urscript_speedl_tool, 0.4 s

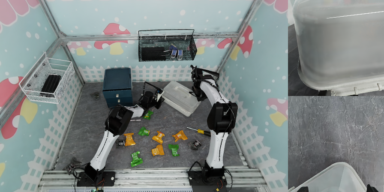R 396 752 605, 40 88 25, 25 16 -95, 60. L 139 834 641, 73 34 59, 63 -1 -77, 22. Camera 883, 0 78 63, 100 0 0

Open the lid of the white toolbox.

speedl(in_tool([0.001, 0.001, 0.000, 0.00, 0.00, 0.02]), a=5) # right
rq_move(88) # right
speedl(in_tool([0.000, 0.000, -0.001, 0.00, 0.00, -0.01]), a=5) # left
rq_move(198) # left
